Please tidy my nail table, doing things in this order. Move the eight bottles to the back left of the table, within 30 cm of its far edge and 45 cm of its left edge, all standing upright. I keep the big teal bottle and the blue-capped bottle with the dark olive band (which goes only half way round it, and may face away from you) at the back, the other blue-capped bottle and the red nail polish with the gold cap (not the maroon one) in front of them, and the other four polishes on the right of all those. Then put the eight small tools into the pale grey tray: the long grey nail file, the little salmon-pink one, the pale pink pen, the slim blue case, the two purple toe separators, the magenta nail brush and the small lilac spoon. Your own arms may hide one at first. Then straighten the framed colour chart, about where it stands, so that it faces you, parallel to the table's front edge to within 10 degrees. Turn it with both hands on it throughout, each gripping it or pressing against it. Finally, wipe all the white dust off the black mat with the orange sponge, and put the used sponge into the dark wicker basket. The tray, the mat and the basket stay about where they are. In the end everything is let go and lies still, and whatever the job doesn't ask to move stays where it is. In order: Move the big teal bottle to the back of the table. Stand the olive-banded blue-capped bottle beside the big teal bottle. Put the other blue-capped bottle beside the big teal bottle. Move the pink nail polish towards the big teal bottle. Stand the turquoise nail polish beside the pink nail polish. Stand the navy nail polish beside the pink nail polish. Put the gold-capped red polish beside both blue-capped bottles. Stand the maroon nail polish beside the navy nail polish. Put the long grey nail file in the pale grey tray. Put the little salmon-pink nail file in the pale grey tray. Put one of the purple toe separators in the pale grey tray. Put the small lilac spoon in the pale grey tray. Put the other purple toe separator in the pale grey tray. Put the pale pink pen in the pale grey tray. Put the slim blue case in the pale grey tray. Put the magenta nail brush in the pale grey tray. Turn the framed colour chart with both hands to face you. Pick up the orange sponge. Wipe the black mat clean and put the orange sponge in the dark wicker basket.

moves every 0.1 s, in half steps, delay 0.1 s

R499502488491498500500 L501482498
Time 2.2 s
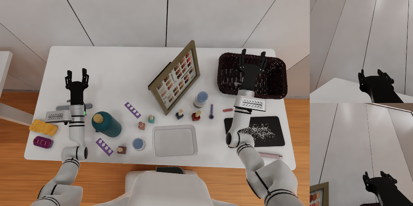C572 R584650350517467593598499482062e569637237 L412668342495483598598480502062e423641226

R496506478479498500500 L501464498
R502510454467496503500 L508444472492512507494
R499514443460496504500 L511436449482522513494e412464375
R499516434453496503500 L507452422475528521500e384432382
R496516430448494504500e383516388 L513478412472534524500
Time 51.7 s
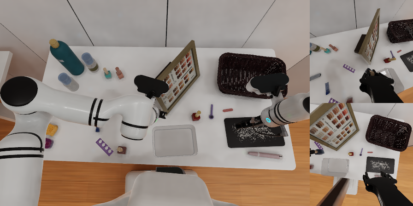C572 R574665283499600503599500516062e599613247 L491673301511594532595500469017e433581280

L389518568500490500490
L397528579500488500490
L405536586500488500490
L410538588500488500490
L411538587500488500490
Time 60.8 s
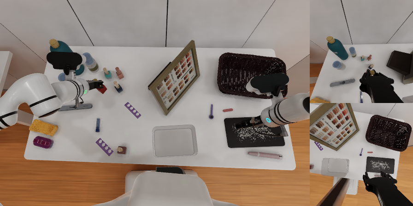C572 R574665283499600503599500516062e599613247 L434666328502586550600501495016e391580257

L410576550498478499490
L412576551498478499490
L415576550498476499490
L447574531498484499490
L476572512498492499490
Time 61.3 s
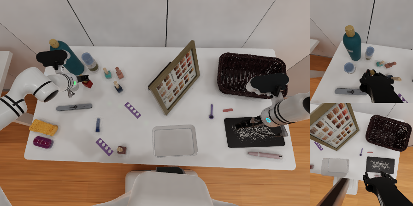C572 R574665283499600503599500516062e599613247 L412684342492587549599501514016e393592258

L496556503
L501538498
L503518499500500500528
L501508498500500500528
L501504498500500500523
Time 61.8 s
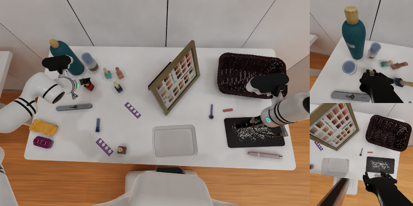C572 R574665283499600503599500516062e599613247 L410694343492587549599500516029e396598259

L501504498500500500506
L501504498
L502504496
hold
hold
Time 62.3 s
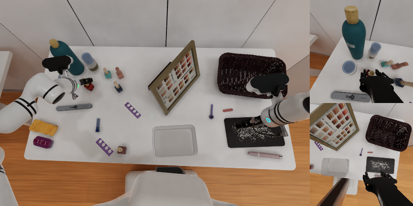C572 R574665283499600503599500516062e599613247 L410694343491587549599500516044e396598259

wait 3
L500482491
L502462483
L504434466502506501500
L509418448503510499500
L525450418505528498500
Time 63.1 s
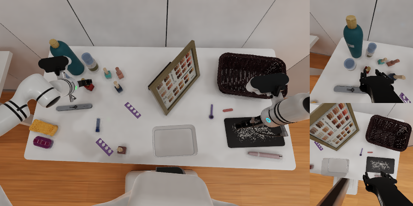C572 R574665283499600503599500516062e599613247 L413686337494587549599499513044e391593255

L536488397507544499500
L543512380505548498500
L544510383505548498500
L546512382506548497500
L546512384506548497500
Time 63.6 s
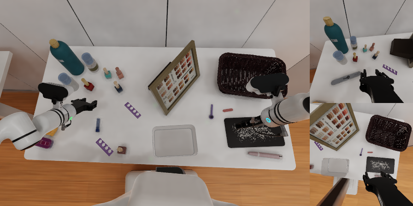C572 R574665283499600503599500516062e599613247 L425683311517583553596498473044e380585235

L545514381504548497500
L546512384505548496500
L546512384506548497500
L546512384506548497500
L547510389505546496500
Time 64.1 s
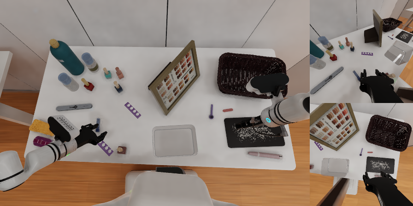C572 R574665283499600503599500516062e599613247 L439686280542579544574499432044e376581220

L543510398504544497500
L531508424505534498500
L521506448503524499500
L510504473500510500500
L502500496
